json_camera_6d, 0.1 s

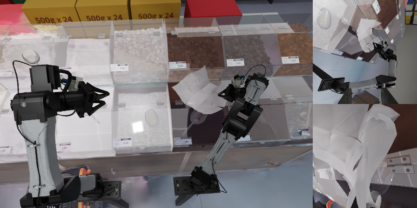R 353 -49 1000, -55 4 83, 74 48 47, 11. L -182 -21 632, 65 -10 76, 45 -76 -48, 40. Camera 1064, -1 -55 -84
{"right": {"position": [0.353, -0.049, 1.000], "rotation": [0.388, -0.874, 0.293, 0.739, 0.485, 0.468], "gripper": 0.011}, "left": {"position": [-0.182, -0.021, 0.632], "rotation": [-0.620, -0.647, 0.445, 0.446, -0.757, -0.478], "gripper": 0.040}}

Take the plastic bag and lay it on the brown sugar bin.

{"right": {"position": [0.346, -0.047, 1.003], "rotation": [0.209, -0.922, 0.327, 0.879, 0.323, 0.350], "gripper": 0.000}, "left": {"position": [-0.182, -0.021, 0.632], "rotation": [-0.621, -0.646, 0.444, 0.446, -0.757, -0.477], "gripper": 0.040}}
